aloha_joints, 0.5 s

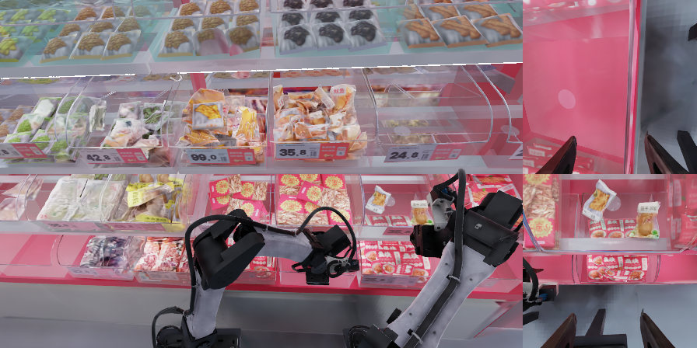R joints -48 46 67 -81 -27 -37, 162 -312 163, 63 -2 -77, -4 -100 0, 55. L joints -61 110 66 -27 -10 36, 223 -91 -82, 31 -20 -93, -94 6 -33, 60. Camera -240 34 750, 74 5 -67, 2 -100 -6
[-1.067, 1.920, 1.146, -0.469, -0.168, 0.626, 0.65, -0.831, 0.809, 1.177, -1.422, -0.466, -0.654, 0.60]

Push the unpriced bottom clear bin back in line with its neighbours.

[-1.149, 1.613, 1.054, -0.680, -0.183, 0.541, 0.66, -0.831, 0.809, 1.177, -1.422, -0.466, -0.654, 0.59]
